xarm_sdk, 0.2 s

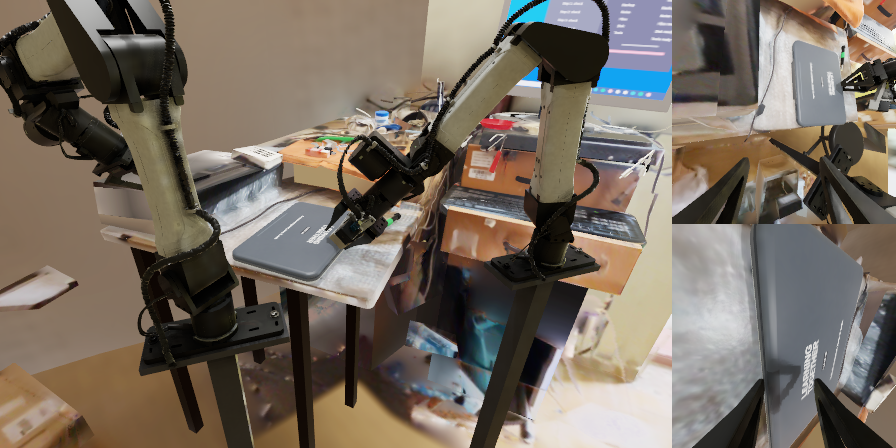R 179 56 38, 33 56 -76, 51 57 65, 52. L 247 383 172, 19 -61 -76, -65 -66 37, 72. Camera -446 256 421, 84 -26 -48, -30 -96 0
right.set_servo_cartesian([178.6, 55.7, 38.2, 139.5, -5.5, 142.8])
right.set_gripper_position(468)
left.set_servo_cartesian([247.0, 382.7, 172.3, 154.3, -31.9, -30.3])
left.set_gripper_position(648)

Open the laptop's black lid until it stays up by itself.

right.set_servo_cartesian([191.6, 70.8, 60.6, 134.6, -5.6, 142.8])
right.set_gripper_position(463)
left.set_servo_cartesian([246.8, 383.0, 172.1, 154.4, -31.8, -30.4])
left.set_gripper_position(652)
